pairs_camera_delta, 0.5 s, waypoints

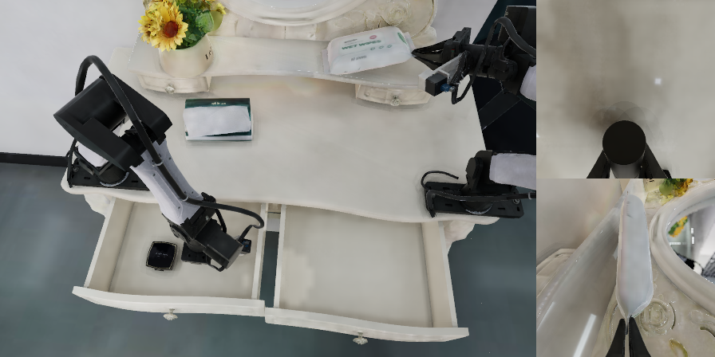R 321 -266 794, -76 -31 57, -25 -67 -70, 2. L -159 171 902, -8 42 90, -9 90 -43, 25. Camera 908, -1 -48 -88

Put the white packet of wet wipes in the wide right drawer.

R: grip=-2 | L: position x=-8 y=+1 z=+7 rotation rx=+0.0 ry=-2.2 rz=+1.2 grip=+14
